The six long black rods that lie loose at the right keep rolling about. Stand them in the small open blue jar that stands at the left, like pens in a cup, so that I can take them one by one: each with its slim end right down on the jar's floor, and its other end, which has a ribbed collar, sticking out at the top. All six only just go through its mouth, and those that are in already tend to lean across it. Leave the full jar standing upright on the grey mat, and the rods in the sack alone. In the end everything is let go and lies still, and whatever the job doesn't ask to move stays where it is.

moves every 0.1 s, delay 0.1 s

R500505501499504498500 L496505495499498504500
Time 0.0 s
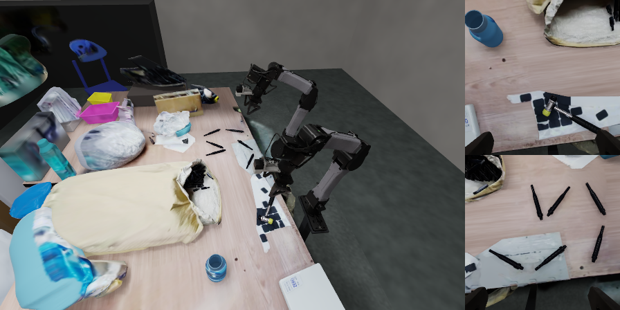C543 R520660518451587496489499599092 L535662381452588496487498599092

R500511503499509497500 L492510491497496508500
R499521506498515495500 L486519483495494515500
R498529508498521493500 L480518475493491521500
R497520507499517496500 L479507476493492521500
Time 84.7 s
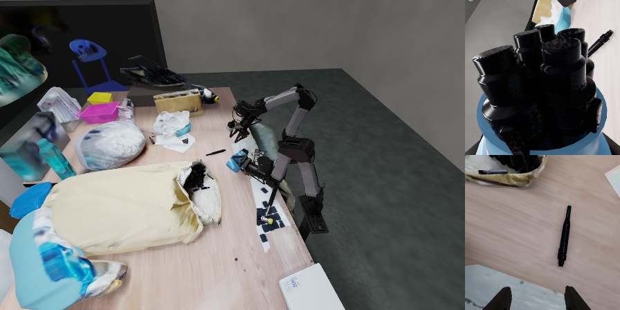C543 R501706505440576475447486583050 L505711465421505561530590531083

R473521508485508510500
R474519507485507511500
R478519507486507511500
R483518504489505509500
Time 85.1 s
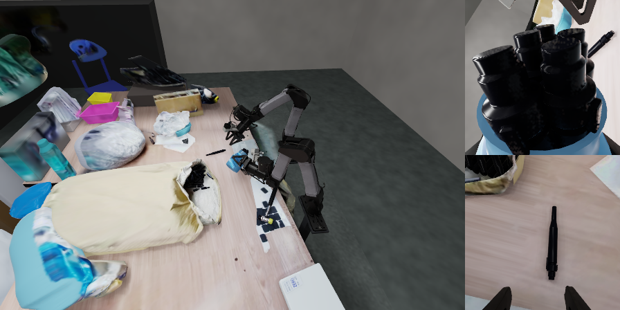C543 R494715510433570474457492590050 L505710465421505561530590532083

R486512501491502509500
R489509499493500508500
R493509499494500506500
R496510498495499505500
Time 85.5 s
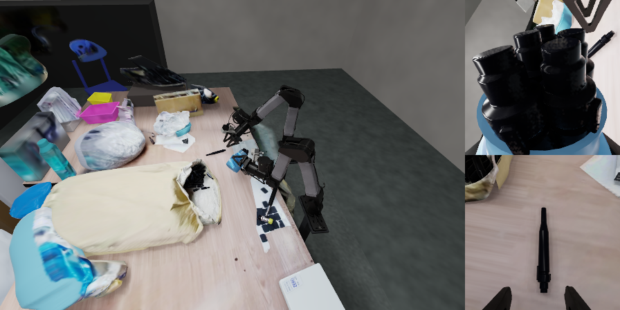C543 R490720512428564474463496593050 L505710465421505561530590532083

R497510498495499504500
R499511498495499503500
R499511498495499502500
R500511497496499502500
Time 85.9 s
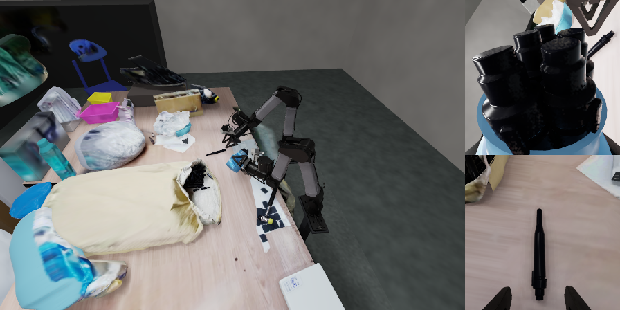C543 R488722513426562474464496593050 L505710465421505561530590532083

R501509496496498502500
R503507496496498502500
R504505496496498501500
R504505496497498501500
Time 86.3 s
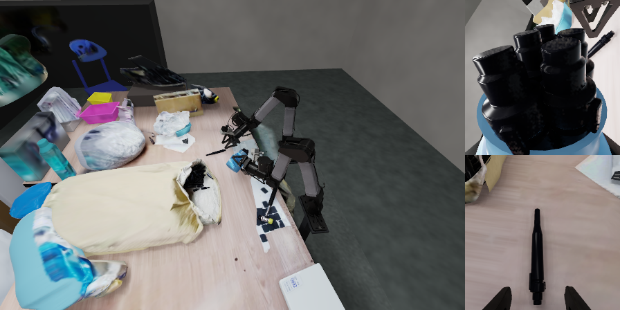C543 R487724513425561474464496593050 L505710465421505561530590532083

R505505496497498500500
R505505495497498500500
R504505496497498500500
R502503497
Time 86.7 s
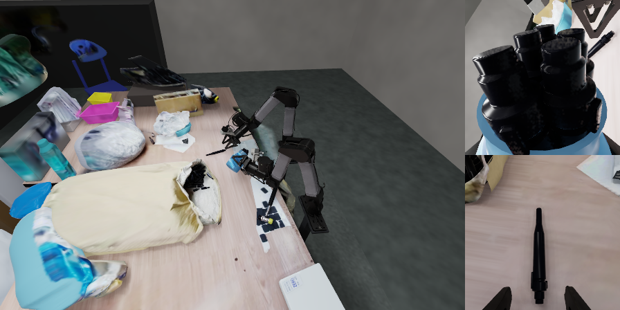C543 R488724513425561473464497593050 L505710465421505561530590532083

hold
hold
hold
hold
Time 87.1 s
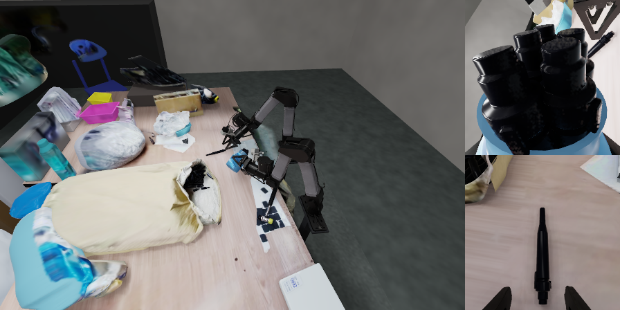C543 R488725512425560471463499593050 L506710465421505561530590532083

hold
R498511502
R496521503
R496525503
R497520502
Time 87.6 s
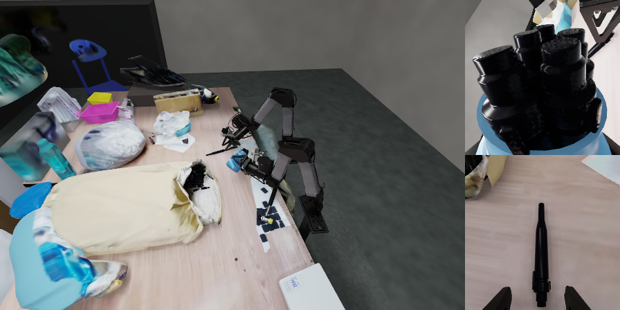C543 R488729512426561471463500593050 L506710465421505561530590532083

R495509502501499503500
R494504502501499504500
R496505501501499503500
R497507501
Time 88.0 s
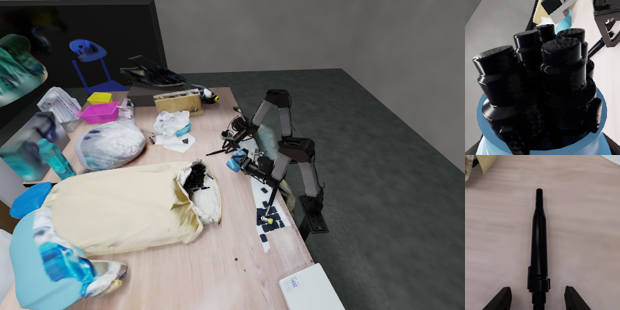C543 R488734513426561470463500593050 L506710465421505561530590532083

R498508500
R500511501
R502511501
R504511501501500497500
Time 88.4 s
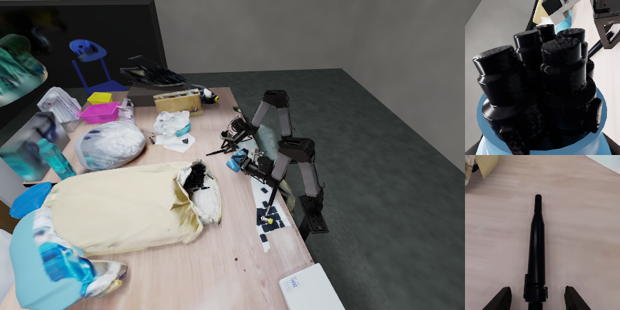C543 R486734513424557469462499593050 L506710465421505561530590532083

R506512501502500496460
R506512501502501496460
R506511501502501496470
R506512502502501496485
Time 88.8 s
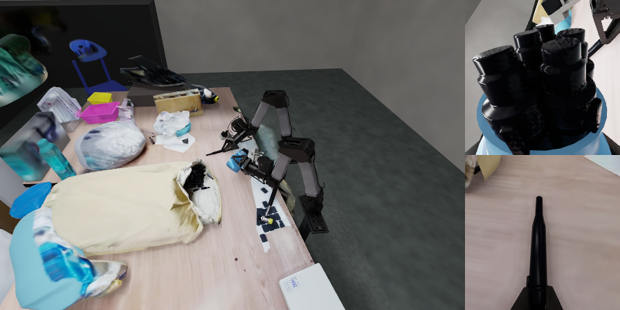C543 R486734512424556469462499592015 L506710465421505561530590532083

R506511502502501496486
R506511502502501496486
R506498502502501496490
R506485501502501495490
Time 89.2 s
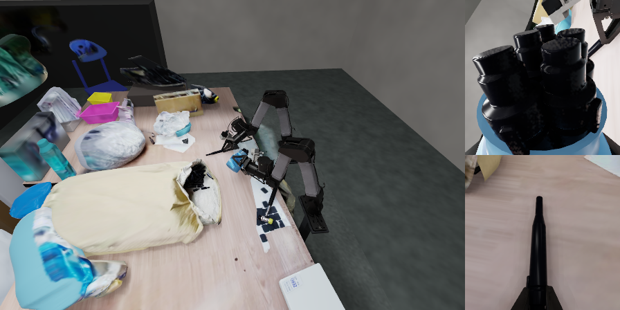C543 R486734512423556469461499592015 L506710465421505561530590532083

R507463500503500495490
R505442499503499495490
R502426497508494495490
R500418496511490495490
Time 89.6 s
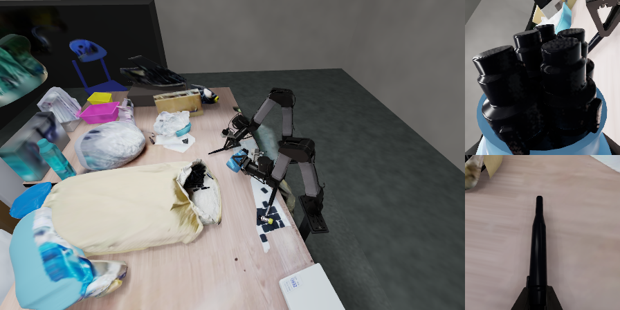C543 R488724513428563471462499592014 L506710465421505561530590532083

R511421492514487492490
R524430485516485488490
R537437481516485486490
R543438480516485486490
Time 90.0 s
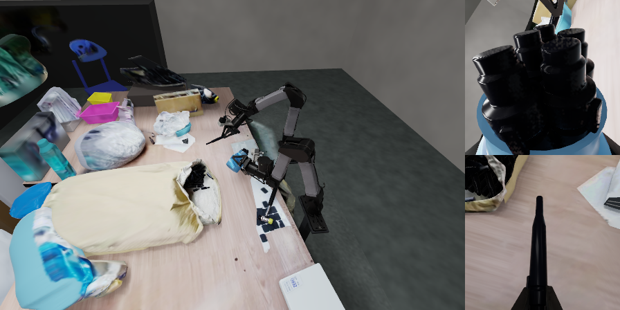C543 R488704512434570472452490587014 L506710465421505561530590532083

R550438481516485487490
R554438481516486488490
R559441481516486489490
R563443481517486489490
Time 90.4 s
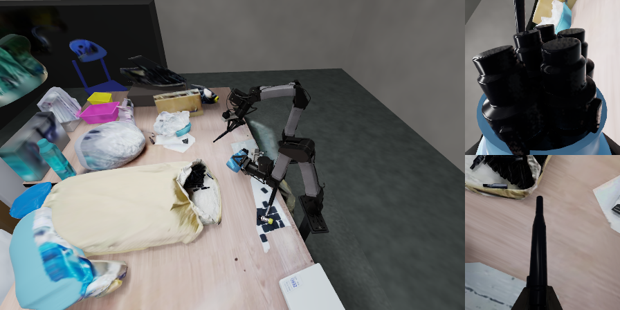C543 R497687505448581475438484577014 L506710465421505561530590532083

R567448482517486489490
R570451483517486489490
R567460486517487489490
R560468491515489491490
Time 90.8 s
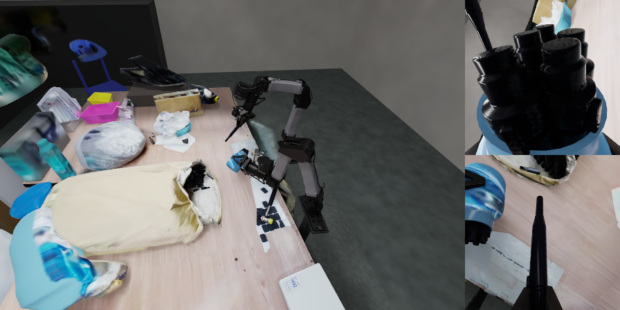C543 R514672496462591482423480561014 L506710465421505561530590532083

R552476495513492492490
R538483501509495495490
R529490502506498498490
R523496502504499500490
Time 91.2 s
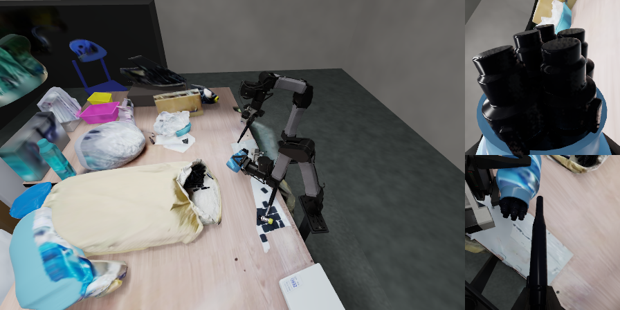C543 R524670493471595488417481552014 L506710465421505561530590532083

R521498499503499501490
R520498499
R517495499501501503490
R515494499500501504490
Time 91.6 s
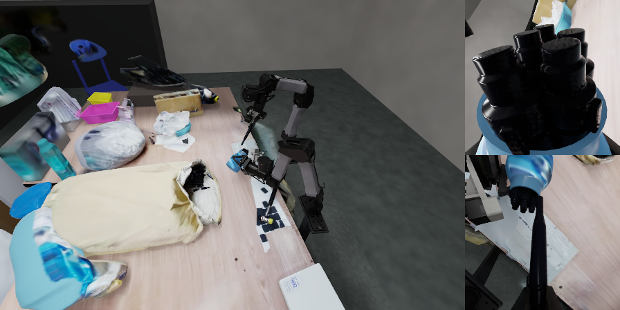C543 R528673492475596492414482548014 L506710465421505561530590532083

R514494498499501504490
R512494498499501504490
R510493498499501505490
R507491499499502506490
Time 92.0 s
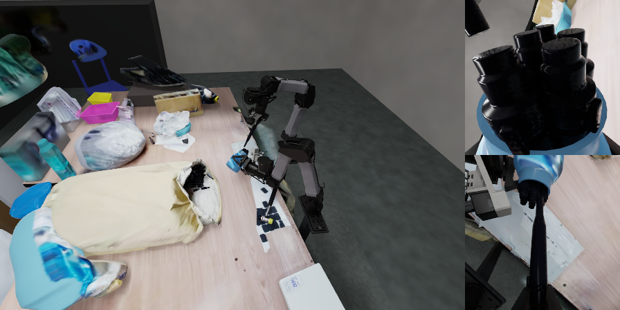C543 R531675492477597493413483547014 L506710465421505561530590532083

R505489499498502506490
R503487500498502507490
R502487499497502507490
R502487499497502507490
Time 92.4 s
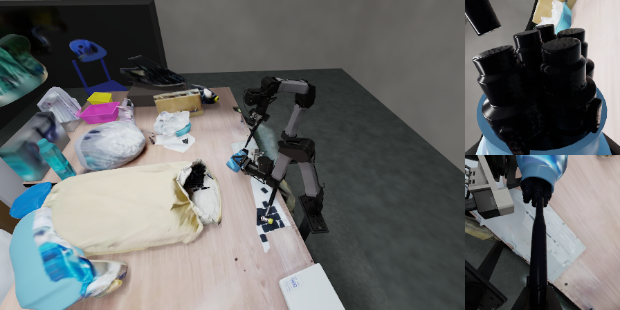C543 R531676492478597494413483547014 L506710465421505561530590532083

R503487499497502506490
R503489499498501505490
R501493499499501503490
R499496500
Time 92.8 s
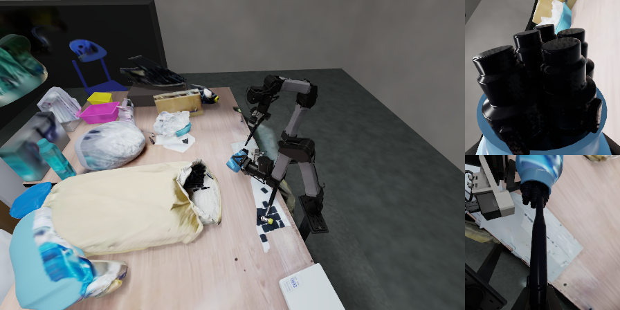C543 R533673492473596492415480548014 L506710465421505561530590532083

R498497500
R498497500
R498497500
R498497500
R499498500
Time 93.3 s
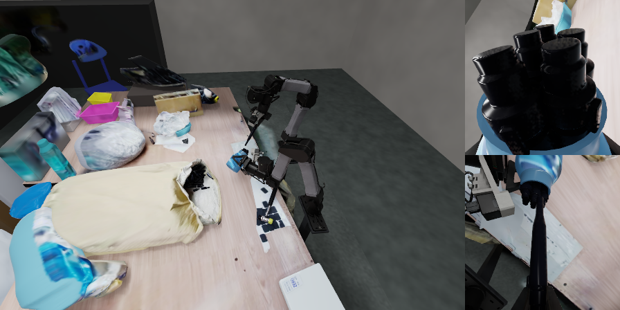C543 R533673491473596492415480549014 L506710465421505561530590532083

hold
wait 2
R496503498
R493507496
R493512496
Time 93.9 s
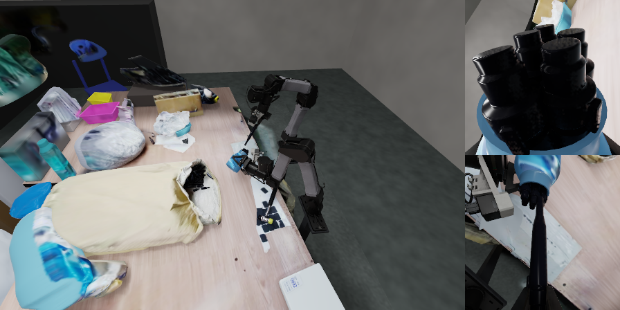C543 R532673491472596492415479549014 L506710465421505561530590532083

R494517497
R498522500
R501524502
R501521500
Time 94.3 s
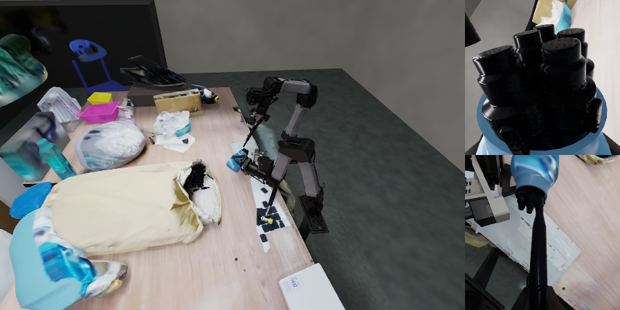C543 R530676491472596492415479549014 L506710465421505561530590532083

R500518498
R496515495
R494514493
R494516491498499501490
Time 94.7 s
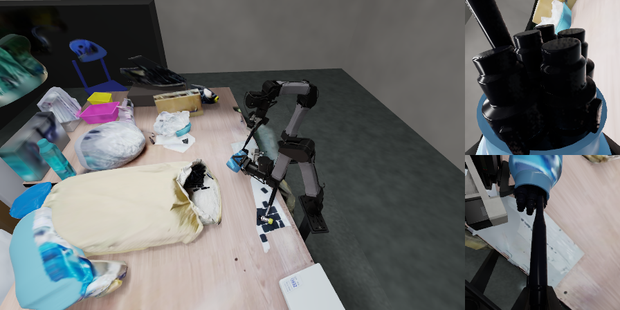C543 R530680490471595492416479549014 L506710465421505561531590532083

R494520490497500501490
R496525492494500504490
R496525493490500508490
R498523492488499509490 L500498500
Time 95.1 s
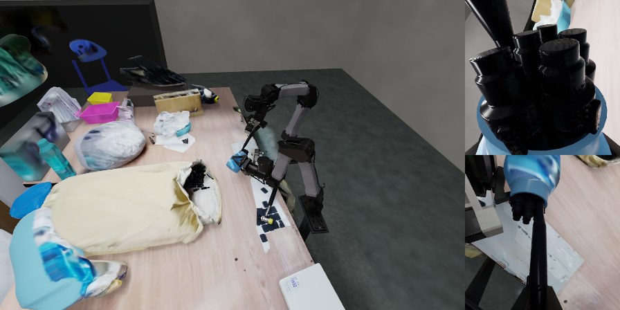C543 R527685489468594490417476550014 L505711465421507560531590531083

R497521490487498508490 L500496500
R490519483490498504490 L500496500
R487517479494498501490 L499497500
R487513480496498499490 L499496500
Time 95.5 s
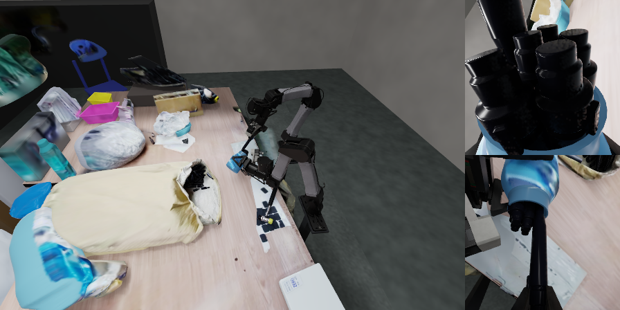C543 R527690487460590483419474552014 L505711465421507560531590531083

R487513480497499499490 L500497500
R489511483 L500497500
R491509485 L500498500
R491507488499500499490
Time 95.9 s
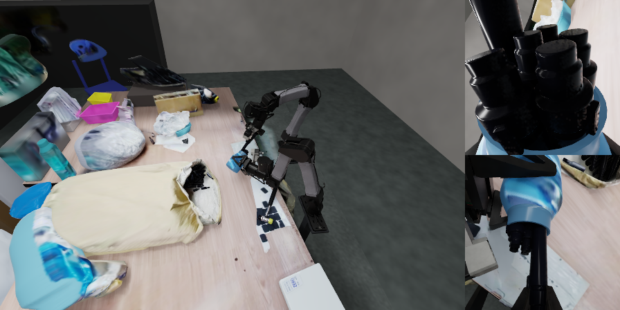C543 R523692483461590481418475552014 L505711465420506560531590532083

R492507490
R492506490
R493505490
R493504491500500499490
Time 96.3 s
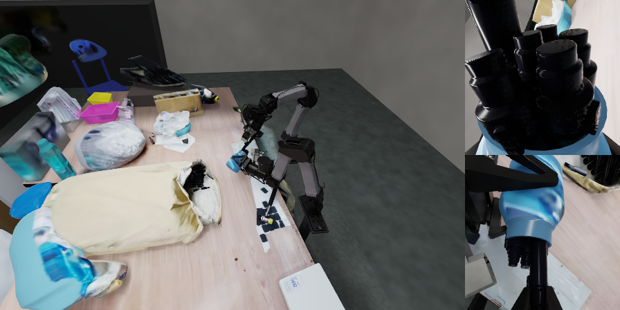C543 R521694480461590481418476552014 L505710465421505560530590532083

R495503493
R496502496
R498502497
R498502497
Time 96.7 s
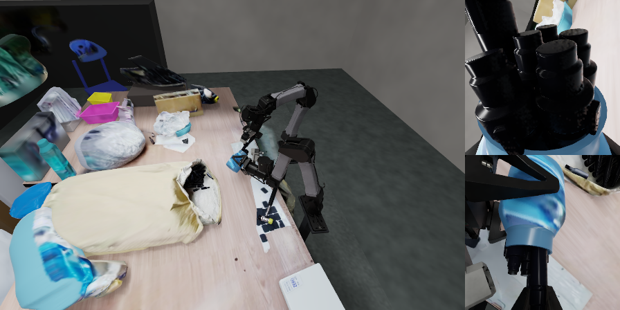C543 R520694479462590481418476552014 L505710465421505561530590532083

R498502497
R498502497
R498502497
R499501498
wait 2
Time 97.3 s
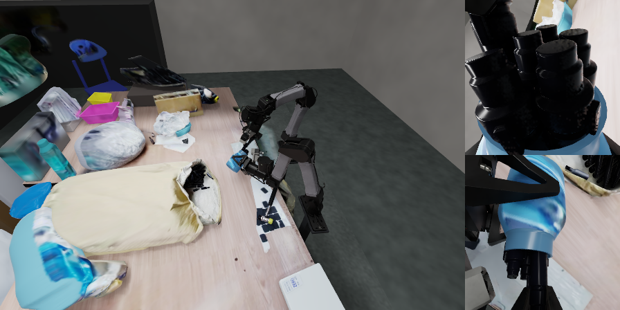C543 R520695478462591481418476552014 L505710465421505561530590532083

hold
R500500500500499500514
R500500500500500500512
R500500500500500500510
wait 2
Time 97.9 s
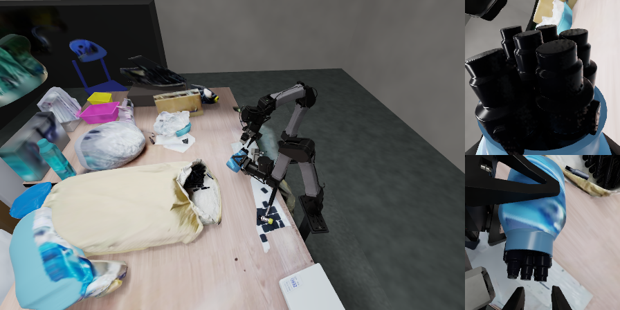C543 R520695478462591481418476552026 L505710465421505561530590532083

hold
R503490506500503500500
R505480512499506500500
R506476522497513500500
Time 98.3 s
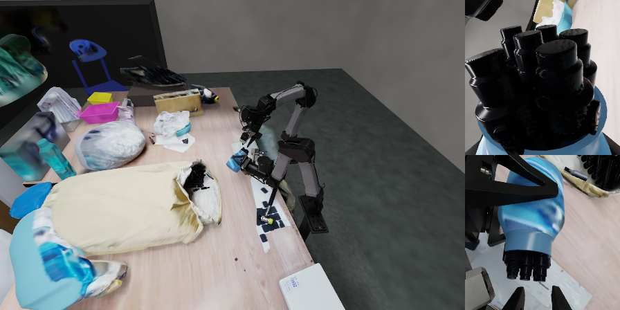C543 R519693478461590480418476552026 L505710465421505561530590532083

R509478532497520499500
R510482542496524499500 L501501502503501496490
R508484544496526499500 L502501505506501493490
R505486547495526499500 L504501509511503487490
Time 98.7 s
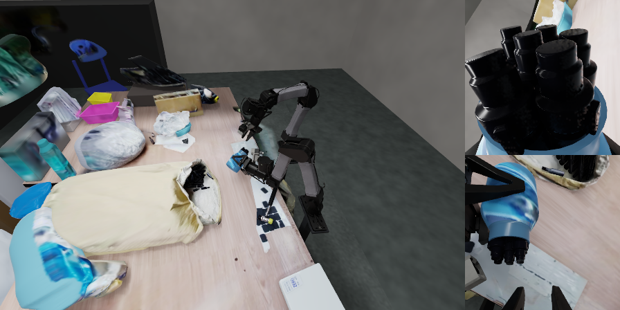C543 R518686485456588484429477567026 L505710465421505561531589533083

R503488548495526499500 L506501513514504482490
R502489549495525499500 L508501519516505479490
R502490548495524500500 L509498523518506479490
R504492534496517500500 L507498520514505483490
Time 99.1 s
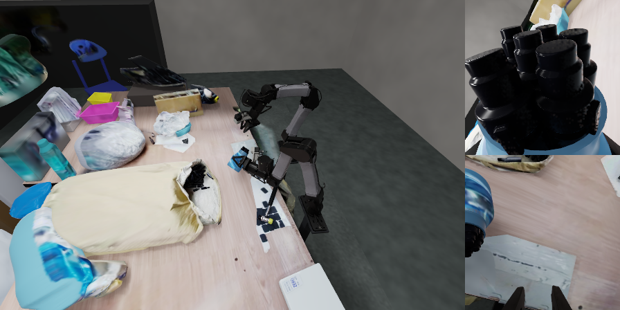C543 R515683500451587493450480584026 L507711467423509563544579542083

R504493532495516500500 L505497521514504483490
R502492534495517500500 L506494523515504483490
R502493530495515500500 L504492522513503486490
R501495531494516500500 L506491525515504485490
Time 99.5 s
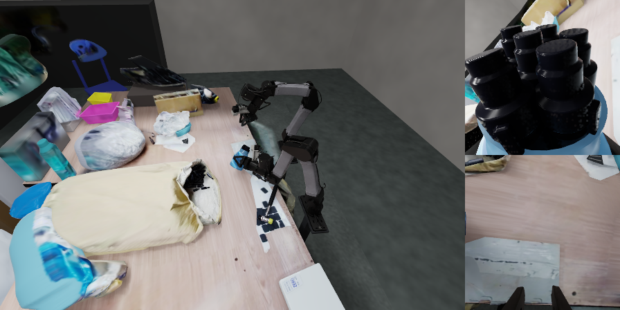C543 R513680513449586501469481593026 L510713472427513567558565550083

R499499532493517499500 L507492526516504483490
R499501527493514499500 L505492523513503486490
R497500528493516499500 L507493526514504484490
R495499530492517500500 L509494529516504482490
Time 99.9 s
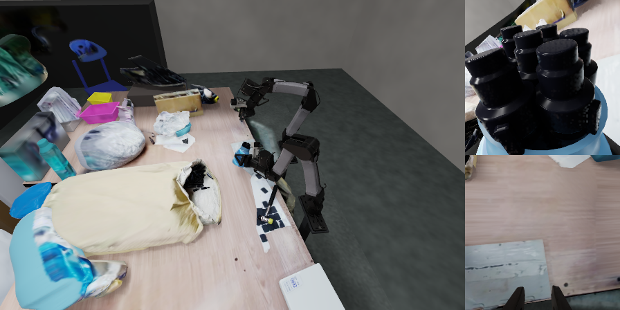C543 R512679524449585507486483598026 L513713478431514571567550555083

R496498523493514501500 L506494524513503486490
R496500524493516501500 L508496527514503485490
R494499525492517502500 L508500528515504482490
R491498530492521503500 L510503533516504479490
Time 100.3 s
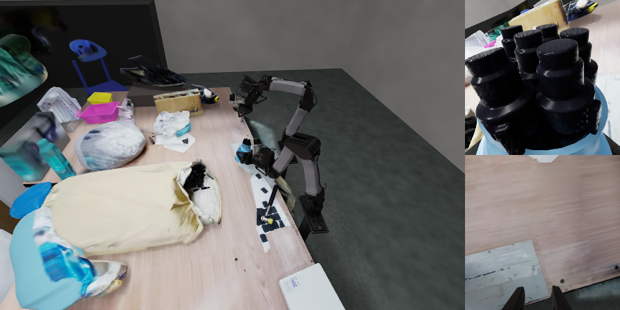C543 R510679533450586512502488599026 L516711485435513575574533558083

R491498533492524503500 L511509535517505477490
R492497527493523504500 L513518539513504478490
R493497524494521504500 L514523540510503481490
R496497520496518503500 L512519536508502486490
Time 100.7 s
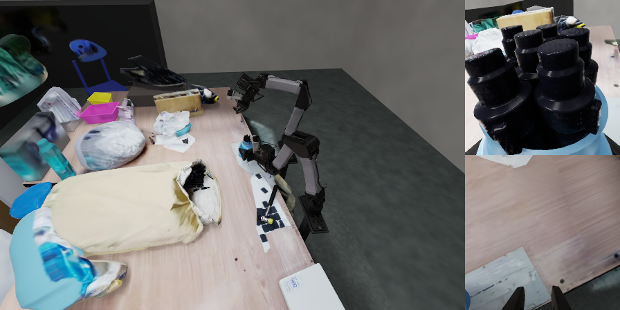C543 R507678541452586516523495597026 L520711495442512581582510557083

R498498515498513502500 L508518528505499491490
R499498511499508502500 L501518520503497495490
R501499509500505501500 L497516516503495498490
R501499508500504501500 L497513514503496500490
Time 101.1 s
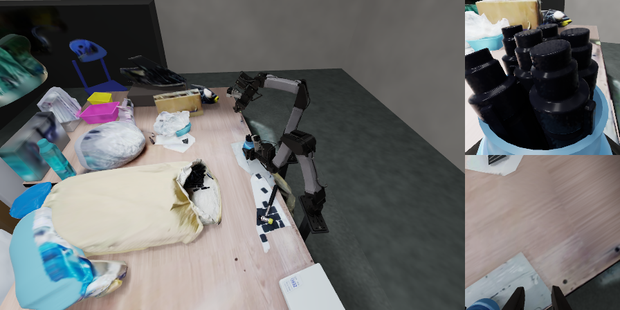C543 R506678544452586518533499594026 L526719504447516583584499554083

R500499508501503501500 L497507513503496501490
R500499507501503501500 L496501510504497502490
R500499506 L495500508504497502490
R500499504 L495502507504497502490
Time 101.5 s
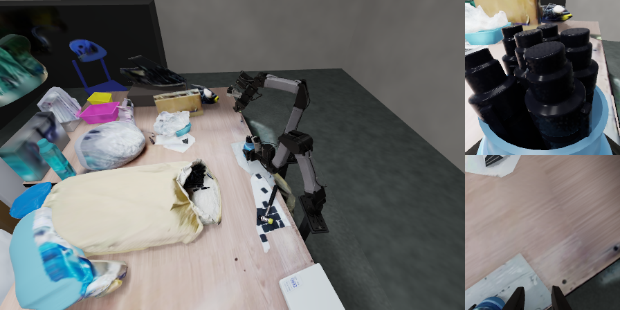C543 R506678545452586519535499594026 L526722506446516583584499555083

R500500502 L496506506503497501490
L496508507503497501490
L497506507503497501490
L497506506
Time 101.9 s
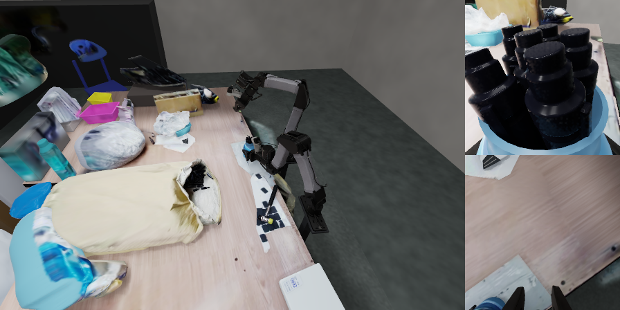C543 R506678546452585520536498593026 L526723506445514583583499555083

L497506504
L497506504
L497506504
L497506504
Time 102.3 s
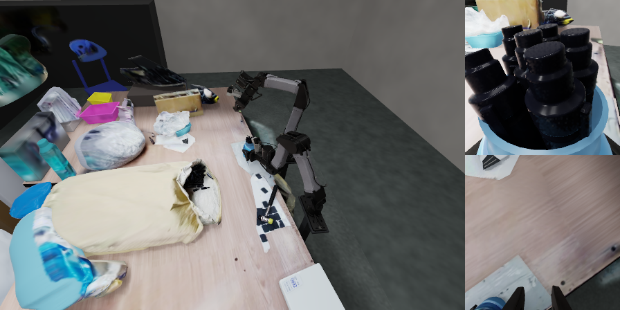C543 R506678546452585520536498593026 L526723507445513582583499556083

L497506504
L498506503
L499506501
L500506500
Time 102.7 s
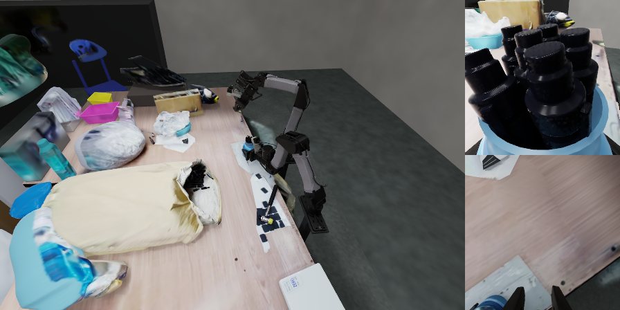C543 R506678546452585520536498593026 L525723508444511582582499557083

L500505499
L500505499
L500505499
L500505499
L500505499
L500505499
L500505499
L500505499
L500505499
L500505499
L500504499
L500504499
L500504500
L500504500
L500504500
L500504499
L500504500498501499514
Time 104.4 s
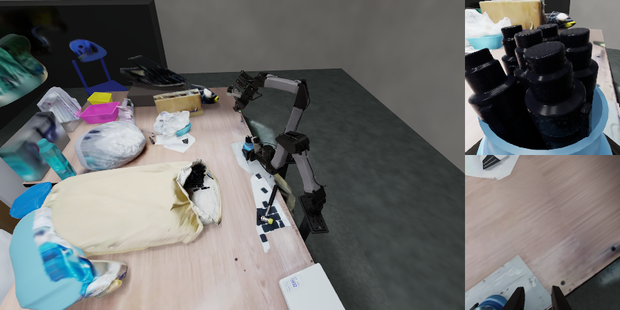C543 R506678546452585520536498593026 L525723508443511582582498557083

L500504499498501499510
L500504499498500499509
hold
hold
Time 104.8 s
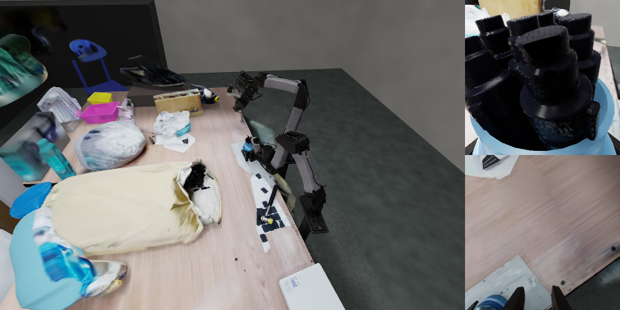C543 R506678546452585520536498593026 L525725508443513581582498557091

L500498500
L501498500
L501498500
L505496494500501500500
L509494488498500499500
L516489477496500497500
L522478470495500496500
